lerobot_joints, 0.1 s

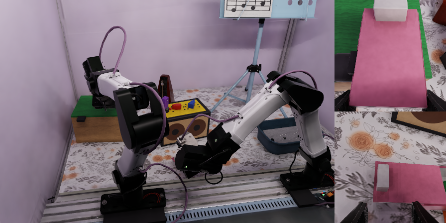R joints 94 117 72 -25 52 55, 109 118 63, 77 25 -59, 41 -90 15, 34. L joints 22 60 51 -37 22 20, 303 356 208, 72 -12 -68, -14 -99 2, 52. Camera -568 289 688, 84 -13 -52, -15 -99 1
{"right_j1.pos": 93.7, "right_j2.pos": 116.7, "right_j3.pos": 71.9, "right_j4.pos": -25.1, "right_j5.pos": 51.7, "right_j6.pos": 54.6, "right_grip.pos": 36, "left_j1.pos": 21.8, "left_j2.pos": 60.5, "left_j3.pos": 50.6, "left_j4.pos": -36.8, "left_j5.pos": 22.0, "left_j6.pos": 20.3, "left_grip.pos": 56}

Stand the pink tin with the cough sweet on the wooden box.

{"right_j1.pos": 93.6, "right_j2.pos": 116.3, "right_j3.pos": 71.6, "right_j4.pos": -23.8, "right_j5.pos": 51.4, "right_j6.pos": 54.0, "right_grip.pos": 36, "left_j1.pos": 22.4, "left_j2.pos": 66.7, "left_j3.pos": 52.4, "left_j4.pos": -26.4, "left_j5.pos": 14.4, "left_j6.pos": 12.8, "left_grip.pos": 50}
